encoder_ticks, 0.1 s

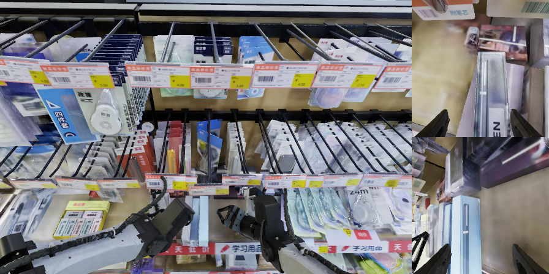R joints 12 58 10 8 -23 42, 246 -113 64, 61 53 -59, -7 -71 -70, 73. L joints -48 74 33 -24 -39 -49, 250 106 80, 69 17 -70, 18 -98 -5, 70. Camera -94 -14 749, 72 -5 -69, -5 -100 1
2179,2711,2163,2141,1783,2530,73,1497,2887,2420,1778,1605,1491,70

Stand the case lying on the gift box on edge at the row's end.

2179,2711,2163,2141,1783,2530,73,1569,2956,2442,1912,1655,1599,70
